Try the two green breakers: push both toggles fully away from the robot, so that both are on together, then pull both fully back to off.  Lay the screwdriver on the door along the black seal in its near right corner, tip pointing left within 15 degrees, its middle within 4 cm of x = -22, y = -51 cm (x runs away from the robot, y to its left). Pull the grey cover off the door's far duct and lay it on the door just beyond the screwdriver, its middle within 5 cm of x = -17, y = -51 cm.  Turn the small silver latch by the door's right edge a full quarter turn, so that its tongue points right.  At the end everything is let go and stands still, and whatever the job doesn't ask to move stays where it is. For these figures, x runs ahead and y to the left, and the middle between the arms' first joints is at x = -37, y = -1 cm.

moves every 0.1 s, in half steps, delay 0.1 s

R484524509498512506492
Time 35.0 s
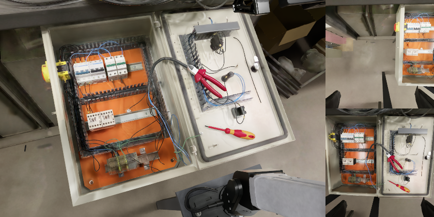C565 R548560326484588544595501532092 L417559282484588545595501531092

R467546520496522509492
R465548519494526511500
R468548518495536513492
R466552523496542516492
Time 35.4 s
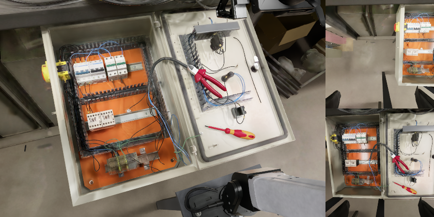C565 R542567329483589543596505528083 L417559282484588545595501531092

R471548519494538515500
R471550519492542514491
R464556527494544517491
R468554522492540514500
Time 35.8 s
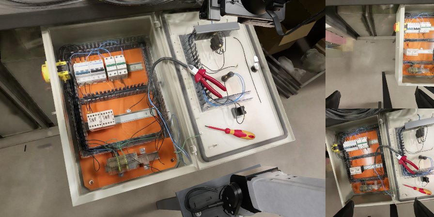C565 R535575332484589544599511512071 L417559282484588545595501531092

R470558523491542514492
R466556528492544514492
R469552525493538512500
R468558522492540514492
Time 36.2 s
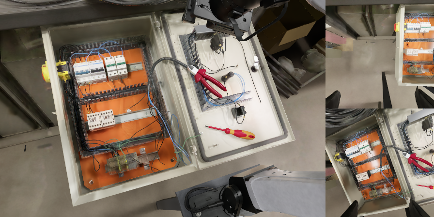C565 R529585336486590542598518495062 L417559282484588545595501531092

R465558525494542515492
R469552520495538513500
R468558522493540512491
R467560526494542515491
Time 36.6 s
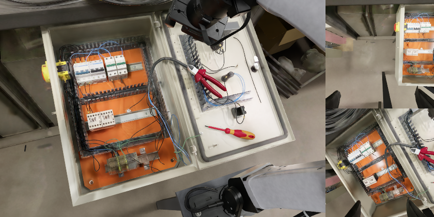C565 R522594340487590541595524479053 L417559282484588545595501531092

R470554523493538512500
R471560521491540512492
R464560527494542515492
R468554522495538513500
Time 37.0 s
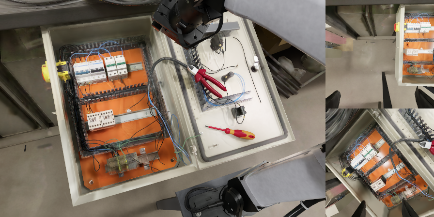C565 R516603344487591541588529463041 L417559282484588545595501531092

R469558520493540512491
R465560525495542513491
R467554524496538511500
R467554526495538513492
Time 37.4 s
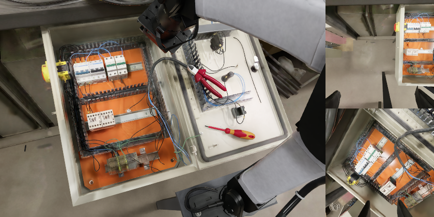C565 R510613347489592539579532448031 L417559282484588545595501531092

R460550532496540516492
R462540533499536515500
R458540538501538515492
R451538544502542518492
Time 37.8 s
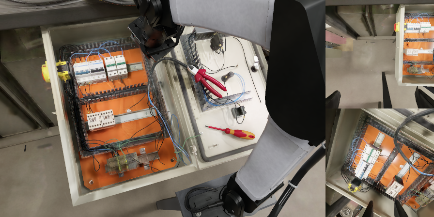C565 R505624348490593535569532435022 L417559282484588545595501531092

R457532541503538516500
R458540538499540515492
R455544541501542515492
R458538542503536516500
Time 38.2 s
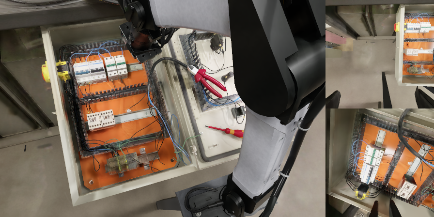C565 R498633353490593534555534423010 L417559282484588545595501531092

R462546537501538515492
R461548541500540517492
R464540540501536515500
R467550537500526511500
